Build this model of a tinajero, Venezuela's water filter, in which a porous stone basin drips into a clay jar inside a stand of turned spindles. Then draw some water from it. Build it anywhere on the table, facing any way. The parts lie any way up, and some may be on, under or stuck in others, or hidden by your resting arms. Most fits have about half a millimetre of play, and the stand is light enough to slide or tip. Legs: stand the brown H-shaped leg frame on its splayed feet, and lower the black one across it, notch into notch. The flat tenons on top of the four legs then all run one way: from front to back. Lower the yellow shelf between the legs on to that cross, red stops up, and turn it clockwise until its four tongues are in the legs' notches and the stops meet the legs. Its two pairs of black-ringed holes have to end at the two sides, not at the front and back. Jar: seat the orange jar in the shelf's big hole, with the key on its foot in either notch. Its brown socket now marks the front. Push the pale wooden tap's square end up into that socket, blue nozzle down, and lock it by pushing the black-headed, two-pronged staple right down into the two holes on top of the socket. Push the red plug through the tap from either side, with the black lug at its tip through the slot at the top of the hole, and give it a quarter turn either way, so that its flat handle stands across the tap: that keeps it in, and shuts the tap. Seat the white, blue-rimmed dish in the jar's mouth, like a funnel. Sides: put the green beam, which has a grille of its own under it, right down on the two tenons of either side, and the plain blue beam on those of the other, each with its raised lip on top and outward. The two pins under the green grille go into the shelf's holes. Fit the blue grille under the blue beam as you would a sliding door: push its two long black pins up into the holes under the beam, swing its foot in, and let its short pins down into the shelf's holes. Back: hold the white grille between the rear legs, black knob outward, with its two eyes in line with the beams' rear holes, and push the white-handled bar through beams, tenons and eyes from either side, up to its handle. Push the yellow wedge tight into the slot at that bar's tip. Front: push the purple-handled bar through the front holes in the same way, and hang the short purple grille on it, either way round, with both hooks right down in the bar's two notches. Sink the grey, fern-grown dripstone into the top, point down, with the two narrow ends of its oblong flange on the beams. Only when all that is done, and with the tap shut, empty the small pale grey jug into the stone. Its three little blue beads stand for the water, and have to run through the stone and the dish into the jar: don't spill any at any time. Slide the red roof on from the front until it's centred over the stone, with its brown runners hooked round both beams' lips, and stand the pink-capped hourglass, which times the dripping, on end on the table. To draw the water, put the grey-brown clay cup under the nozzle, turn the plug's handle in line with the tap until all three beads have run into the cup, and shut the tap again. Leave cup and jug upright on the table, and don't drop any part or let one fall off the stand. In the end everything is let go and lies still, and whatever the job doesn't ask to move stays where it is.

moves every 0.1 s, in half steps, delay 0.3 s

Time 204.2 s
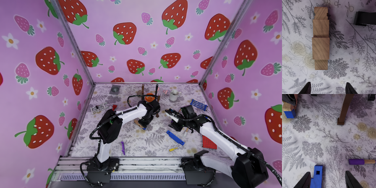C550 R555693348455582536562500578049 L509705351498600507562496579048

L491500496
L494500498
hold
hold
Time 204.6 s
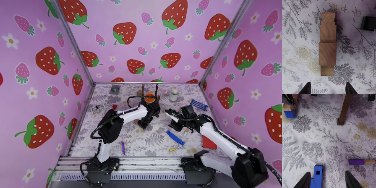C550 R555693348455582536562500578049 L506706350492599507562499579048

hold
L499514502
L496528505502498501500
L495536506
L501536513
L504528515505498496500
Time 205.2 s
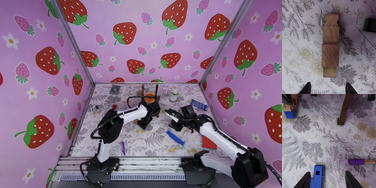C550 R555693348455582536562500578049 L505707349491599506562501579048

L508518516506500495500
L507514515505500496500
L508516513505500496500
L505518514
